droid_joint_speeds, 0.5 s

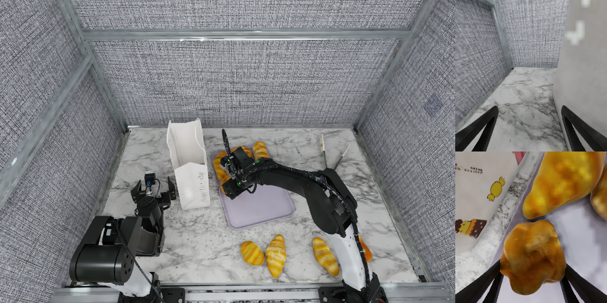R joints 41 129 96 -33 -3 2, 389 48 32, 27 31 -91, 65 -76 -6, 75. L joints -1 88 9 71 -13 3, 356 333 134, 97 20 -14, 19 -98 -8, 93. Camera -111 75 880, 63 0 -78, -1 -100 0

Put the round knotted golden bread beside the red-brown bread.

[-0.10, -0.31, 0.04, -0.38, -0.02, -0.05, 0.23, 0.00, 0.00, 0.00, 0.00, 0.00, 0.00, 0.00]
